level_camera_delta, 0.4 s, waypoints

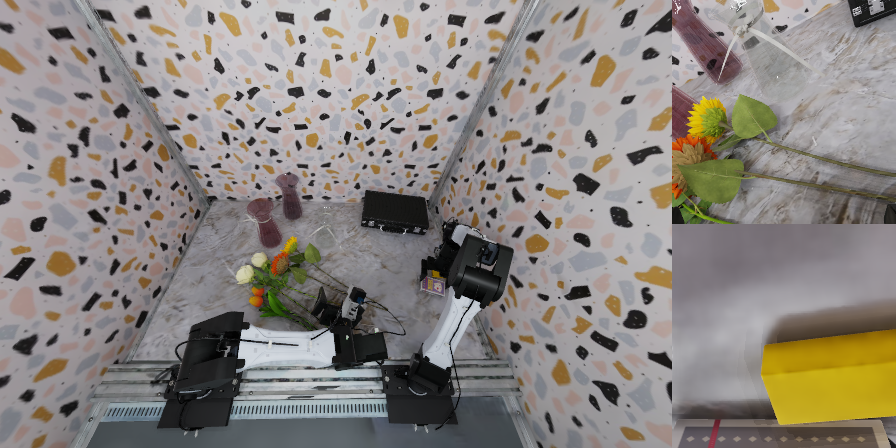R 397 775 371, -8 97 -24, 95 0 -32, 88. L 17 647 260, -7 29 95, 91 42 -6, 98. Camera 793, 2 76 64, 100 -2 0

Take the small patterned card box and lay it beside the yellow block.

R498505492496500501510 L500500500500500500501
